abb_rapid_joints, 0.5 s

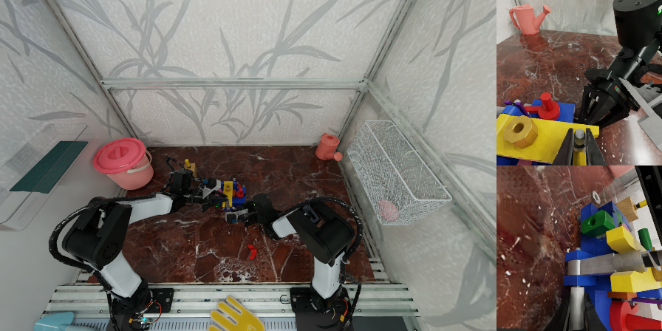R joints 35 110 37 42 -18 -65, 331 -7 31, 49 73 -48, 70 0 72, 12. L joints -19 104 51 12 58 34, 337 39 110, 11 -94 -33, -99 -13 3, 9. Camera -53 -57 797, 64 0 -77, 0 -100 0
T_ROB_R: MoveAbsJ [35.1,110.0,37.2,41.9,-18.3,-65.4], vmax, fine, tool0;
T_ROB_R: g_MoveTo 12.5;
T_ROB_L: MoveAbsJ [-19.3,103.8,51.3,12.2,58.1,33.8], vmax, fine, tool0;
T_ROB_L: g_MoveTo 9.2;

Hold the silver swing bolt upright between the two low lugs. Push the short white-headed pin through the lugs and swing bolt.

T_ROB_R: MoveAbsJ [35.6,110.2,37.7,41.7,-18.6,-65.4], vmax, fine, tool0;
T_ROB_R: g_MoveTo 24.0;
T_ROB_L: MoveAbsJ [-19.2,103.8,51.3,12.4,58.2,33.8], vmax, fine, tool0;
T_ROB_L: g_MoveTo 0.0;
